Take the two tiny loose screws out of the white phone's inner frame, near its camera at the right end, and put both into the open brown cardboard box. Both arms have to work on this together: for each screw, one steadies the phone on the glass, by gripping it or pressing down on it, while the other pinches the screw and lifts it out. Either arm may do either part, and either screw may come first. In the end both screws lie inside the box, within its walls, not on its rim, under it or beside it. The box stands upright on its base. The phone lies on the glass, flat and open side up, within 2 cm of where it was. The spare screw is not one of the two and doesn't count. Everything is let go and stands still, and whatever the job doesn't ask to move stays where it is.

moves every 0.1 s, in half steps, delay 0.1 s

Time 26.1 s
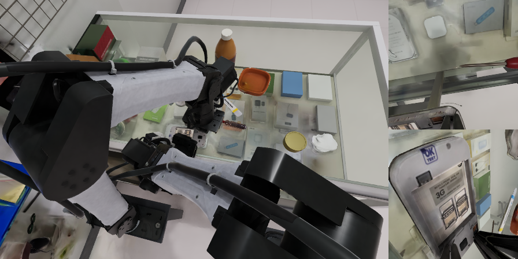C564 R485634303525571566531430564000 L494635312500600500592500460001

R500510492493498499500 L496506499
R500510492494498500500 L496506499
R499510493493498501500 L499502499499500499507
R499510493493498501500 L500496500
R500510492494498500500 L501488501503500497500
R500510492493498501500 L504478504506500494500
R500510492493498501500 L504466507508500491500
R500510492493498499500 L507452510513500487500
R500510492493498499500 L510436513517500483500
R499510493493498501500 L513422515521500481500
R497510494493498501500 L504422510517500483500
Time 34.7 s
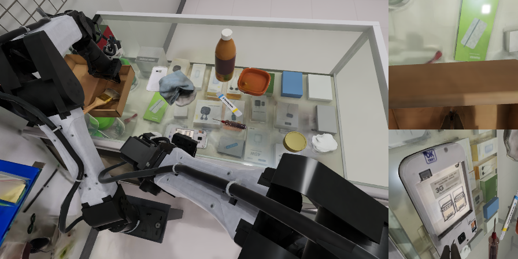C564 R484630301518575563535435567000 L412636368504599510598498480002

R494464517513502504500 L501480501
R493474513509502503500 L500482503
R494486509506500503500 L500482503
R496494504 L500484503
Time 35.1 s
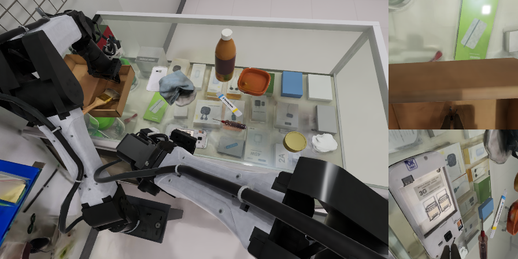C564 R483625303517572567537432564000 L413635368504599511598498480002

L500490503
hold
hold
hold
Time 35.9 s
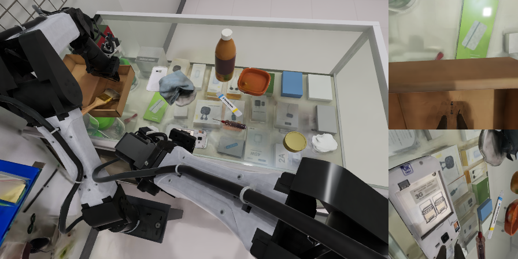C564 R483624303516572568538432563019 L412634368503599512598499480013

R534486469 L497466506509500503500
R541490459 L499434510516500504500
R541494456 L499408513521500507500
R536496460 L503394491504500501500
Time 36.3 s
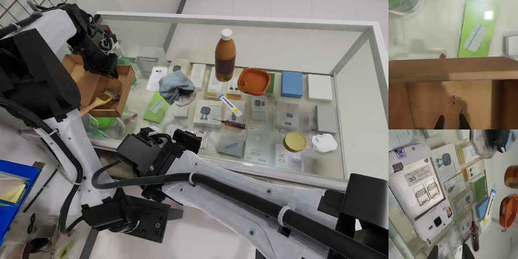C564 R487619299515572568538432563019 L412626370501598518598502481011

R534498466 L508392469484500496500
R525504474 L508408469490500496500
R521510479 L507438482
R517514483497502494500 L507482482
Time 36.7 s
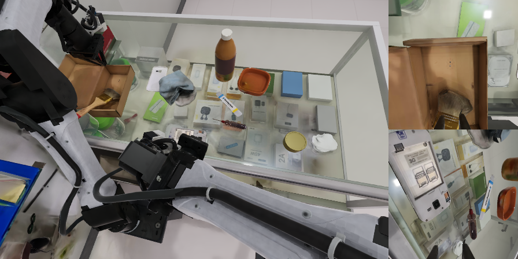C564 R490617296515571568539432562019 L413609364503599513598500481011

R515516484497502494500 L506488486
R513516487 L504494493
R514516489497502494500 L504498493
R514516489497502494500 L504502493
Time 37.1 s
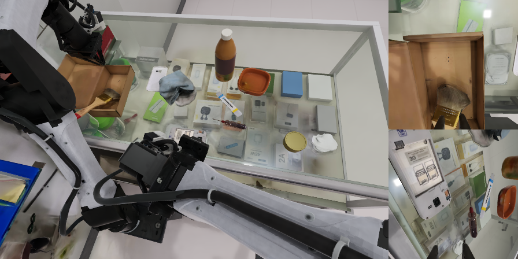C564 R490617296515571568539432562019 L413607363502599514598500481011

R513516490497500494500 L503502494
R508512491 L503502494
R506508494 L501500496
R503504497
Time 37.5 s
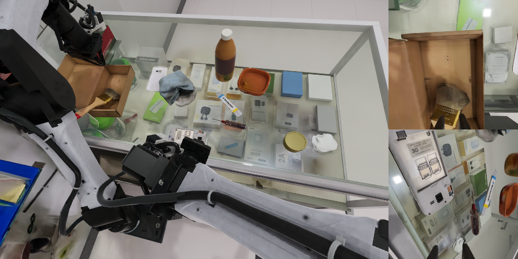C564 R492618294517572568538432563019 L414608363503599513598500481011

hold
hold
hold
hold
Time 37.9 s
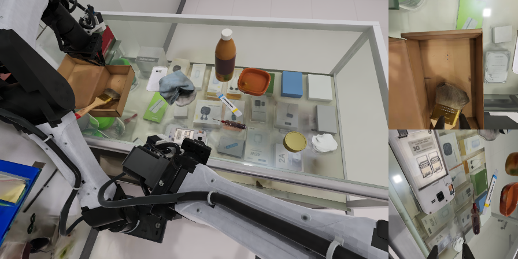C564 R492619294517572567537432563019 L414608363503599513598500481011

hold
hold
hold
hold
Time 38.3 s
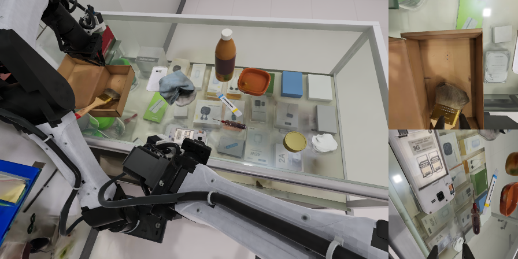C564 R492619294517572567537432563019 L414608363503599513598500481011

hold
hold
hold
hold
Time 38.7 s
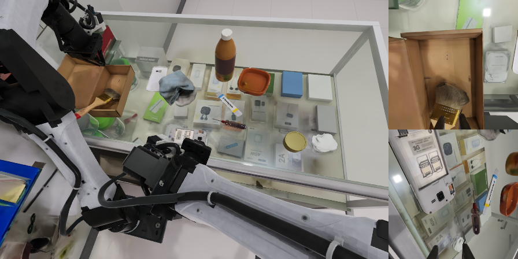C564 R492619294517572567537432563019 L414608363503599513598500481011

hold
hold
hold
hold
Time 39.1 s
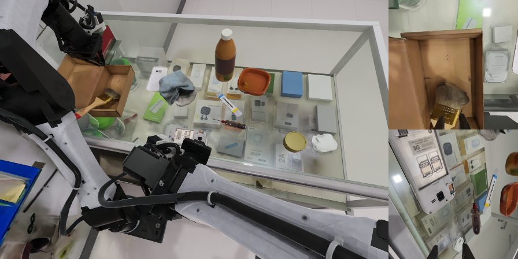C564 R492619294517572567537432563019 L414608363503599513598500481011

done
